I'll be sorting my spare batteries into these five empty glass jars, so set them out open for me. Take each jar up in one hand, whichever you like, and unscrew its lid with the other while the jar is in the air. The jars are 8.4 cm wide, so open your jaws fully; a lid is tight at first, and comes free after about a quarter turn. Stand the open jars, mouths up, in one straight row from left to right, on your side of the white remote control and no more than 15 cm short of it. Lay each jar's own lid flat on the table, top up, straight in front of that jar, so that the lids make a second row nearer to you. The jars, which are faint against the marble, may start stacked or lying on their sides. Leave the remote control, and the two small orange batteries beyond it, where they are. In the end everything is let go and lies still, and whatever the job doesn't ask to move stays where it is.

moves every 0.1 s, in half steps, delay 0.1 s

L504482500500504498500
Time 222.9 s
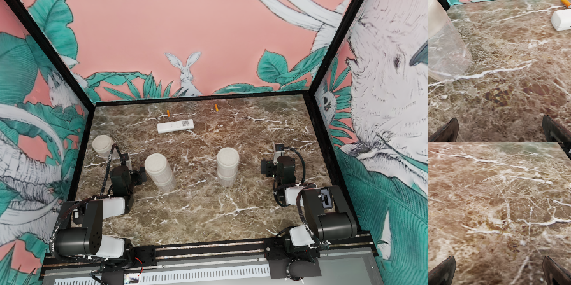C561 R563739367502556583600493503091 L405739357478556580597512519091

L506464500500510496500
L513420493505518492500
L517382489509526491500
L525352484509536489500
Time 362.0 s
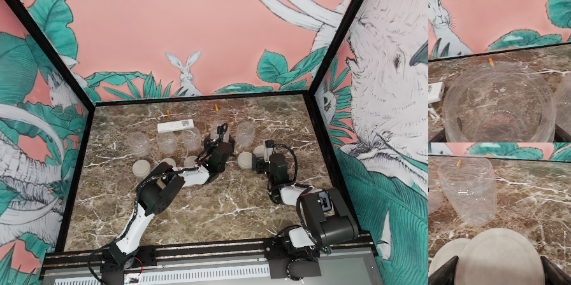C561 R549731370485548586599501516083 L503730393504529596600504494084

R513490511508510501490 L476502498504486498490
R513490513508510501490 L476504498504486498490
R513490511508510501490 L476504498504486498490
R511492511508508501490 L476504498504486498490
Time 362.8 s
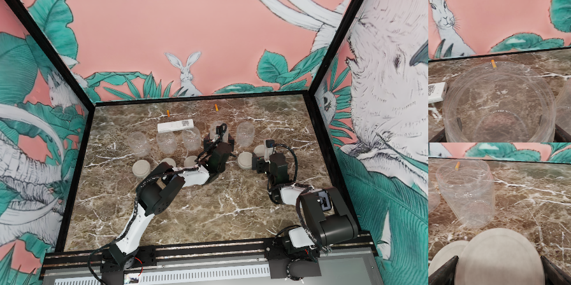C561 R549730371486547587599501515083 L502729393502527596600502497084

R509494509506506500490 L486506499500492500490
R509494509506506500490 L488508499500494502490
R510494507506506500490 L488508499500494502490
R510494507506506500490 L490510497500494502490
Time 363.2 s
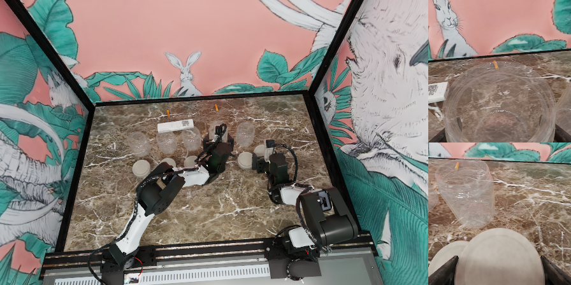C561 R549730371487547587599501514083 L502729393501527596600502499084

R510496507506506500490 L490508499500494502490
R509494509506506500490 L490508499
R509494509506506500490 L490508499
R509494509506506500490 L490508499
R509494509506506500490 L490508497
R507494509506506500490 L492508497
R509494509506506500490 L494508498
R509494509506506500490 L494508498
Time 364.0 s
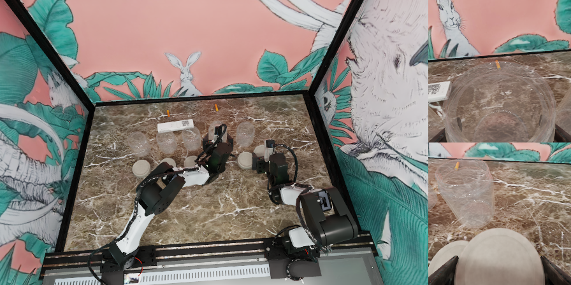C561 R549730371487547587599501514083 L501729393499526596600502500084

R509494509506506500490 L496508498
R509494509506506500490 L496506498
R509494509506506500490 L496506498
R508496507504506500490 L496506498
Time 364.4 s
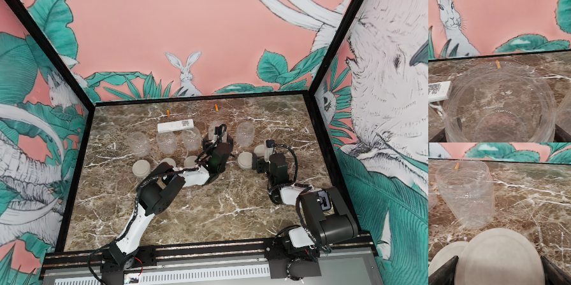C561 R549730371487546588599501514082 L501729393499526596600502500084

R506496504 L496506498
R504498502 L496506498
R504498502 L496506498
L498506500
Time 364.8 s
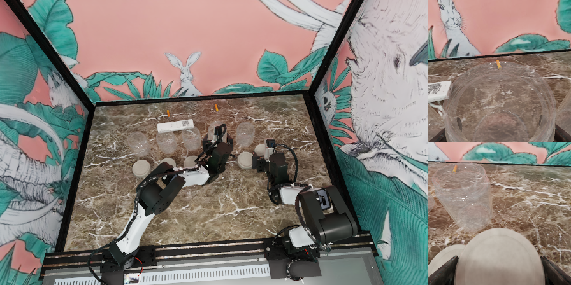C561 R550730372488545588599501513082 L501729393499526596600502501084

hold
hold
hold
hold
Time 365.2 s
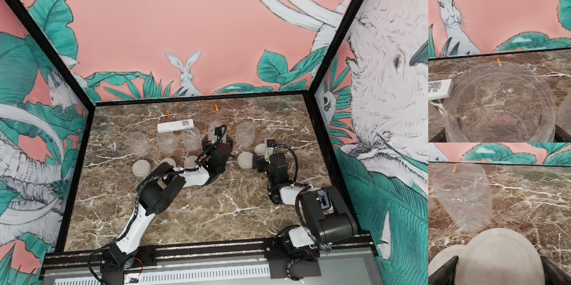C561 R550730372489545588599501512082 L500730393498527596600503501084

hold
L500502500
R500500500 L502508500
L502518500502502500490
L504530500
L502530500
L502524500
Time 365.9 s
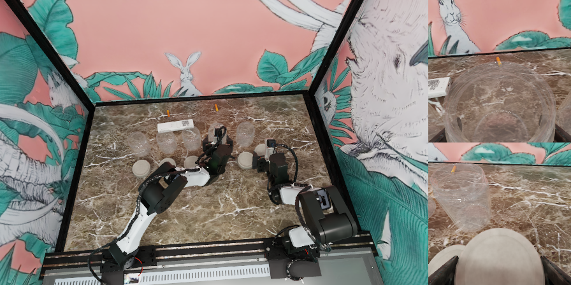C561 R550730372489545589599501512082 L501733393498526596600502501084

L502510500
L502508498
L500512498498502504514
L498516498496502504507
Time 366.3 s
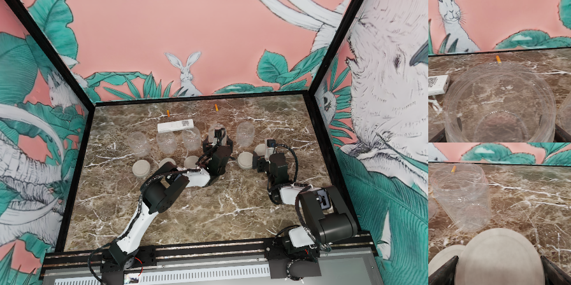C561 R550730372489545589599501512082 L501734393498525597600501501084

L498516498496502504506
L498522498494502506500
L497512484494502506500
L496500472496502506500
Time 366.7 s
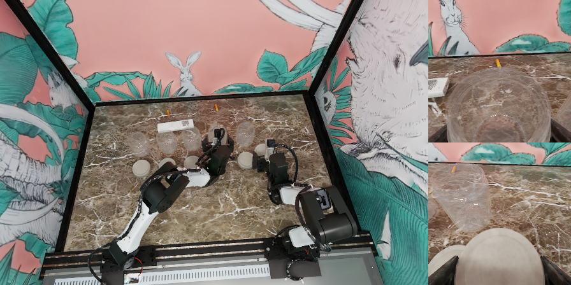C561 R550730372489545589599501512082 L501733394499523597600499502089

L494496443494502506500
L495484423494502506500
R494470504 L484464417
R487442507 L469454418496498502500
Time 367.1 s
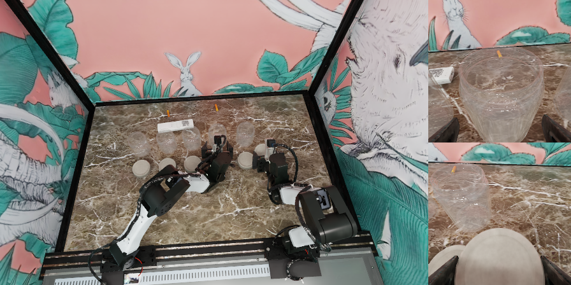C561 R550730372489545589599501512082 L500735385499525597600501501089

R468402504 L427464431488496503500
R448376498 L392476443482496507500
R413412486 L363480447478494506500
R393466477486502493490 L347482452476492506500
